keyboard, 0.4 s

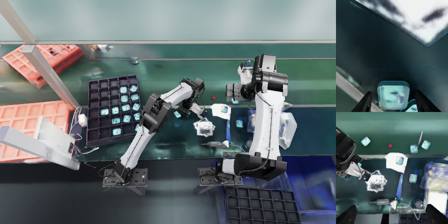R 302 624 431, -1 90 44, 100 1 1, 95. L 115 914 508, 3 100 0, -54 2 -84, 60. Camera 929, 1 87 49, 100 -1 0

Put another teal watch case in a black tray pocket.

L> d1 x40
